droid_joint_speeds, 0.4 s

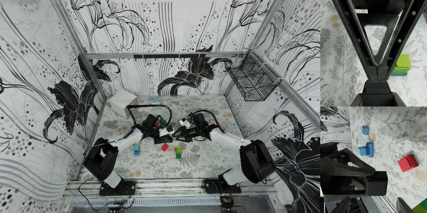R joints 25 86 49 -18 -52 42, 252 -48 146, 0 86 -51, -1 -51 -86, 59. L joints -35 92 57 -21 41 40, 250 3 130, -1 -77 -64, -100 -2 4, 31. Camera -119 54 906, 64 0 -77, -2 -100 -1

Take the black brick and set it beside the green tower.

[0.06, 0.08, 0.00, 0.11, 0.02, 0.06, 0.34, 0.00, 0.00, 0.00, -0.01, 0.00, 0.00, 1.00]
